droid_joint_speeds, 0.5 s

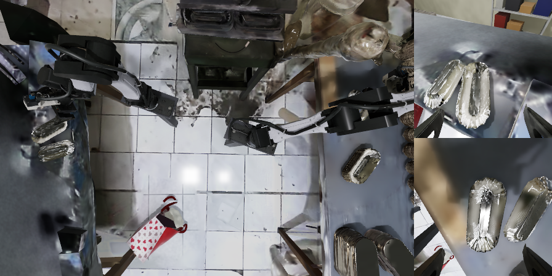R joints -56 124 111 -74 -7 -56, 260 -580 105, 15 1 -99, 1 -100 -1, 91. L joints 104 92 23 39 -33 -17, -180 553 71, -72 56 -41, 62 78 -1, 91. Camera -122 -42 860, 7 0 -100, 34 -94 3

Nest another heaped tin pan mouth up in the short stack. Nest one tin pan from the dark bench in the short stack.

[0.00, 0.01, -0.05, 0.05, 0.00, -0.01, 0.00, 0.00, 0.00, 0.00, 0.00, 0.00, -0.01, 0.00]
